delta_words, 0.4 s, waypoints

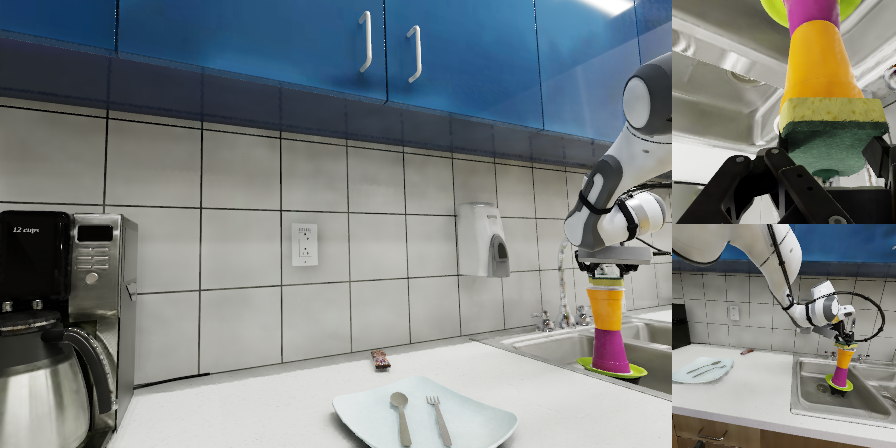R 764 89 947, 38 77 51, -81 1 58, 57. Camera 417, 0 -8 100, 100 2 0

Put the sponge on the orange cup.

R right 10 down 9 away 19 ccw 1 close 40
